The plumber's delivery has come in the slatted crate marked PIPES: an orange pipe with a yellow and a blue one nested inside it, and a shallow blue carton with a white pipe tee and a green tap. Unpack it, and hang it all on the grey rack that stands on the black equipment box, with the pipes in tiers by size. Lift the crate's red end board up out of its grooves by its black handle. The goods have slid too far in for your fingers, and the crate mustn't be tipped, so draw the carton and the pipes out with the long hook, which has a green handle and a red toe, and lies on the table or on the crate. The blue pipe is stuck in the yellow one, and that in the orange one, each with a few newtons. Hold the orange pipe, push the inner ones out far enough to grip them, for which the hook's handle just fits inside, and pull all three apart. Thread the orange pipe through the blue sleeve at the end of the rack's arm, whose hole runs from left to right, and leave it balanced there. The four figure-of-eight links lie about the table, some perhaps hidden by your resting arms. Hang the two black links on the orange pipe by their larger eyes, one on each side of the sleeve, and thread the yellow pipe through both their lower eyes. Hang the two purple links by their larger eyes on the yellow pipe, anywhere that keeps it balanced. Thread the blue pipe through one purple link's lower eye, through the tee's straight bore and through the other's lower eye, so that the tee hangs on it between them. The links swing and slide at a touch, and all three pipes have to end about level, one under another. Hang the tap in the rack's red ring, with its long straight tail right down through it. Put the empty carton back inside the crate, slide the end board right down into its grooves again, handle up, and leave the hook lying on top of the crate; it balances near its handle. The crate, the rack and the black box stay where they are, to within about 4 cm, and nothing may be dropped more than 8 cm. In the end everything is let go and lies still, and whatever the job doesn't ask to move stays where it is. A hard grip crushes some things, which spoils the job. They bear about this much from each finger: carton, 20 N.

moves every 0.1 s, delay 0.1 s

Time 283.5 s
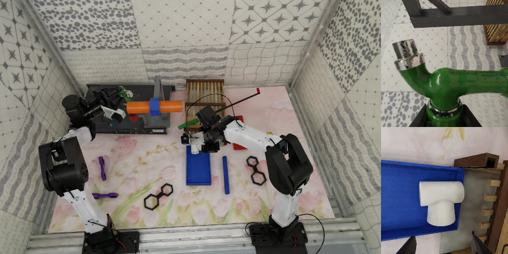C555 R510714374478593529488468594061 L430668410575492566503600509037

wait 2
R496505504501502501493
R493512508502504501493
R492521510501504501491
R492527509501504500495 L500500500500500500490
R494523508 L499508500
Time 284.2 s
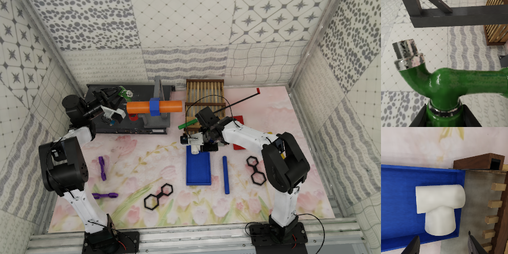C555 R509720376478593528491469595051 L430668410575492566503600509037

R495516507501502500500 L498515500
R495509506 L498520500
R496505505 L497526501
R496503504 L497531501496499499490
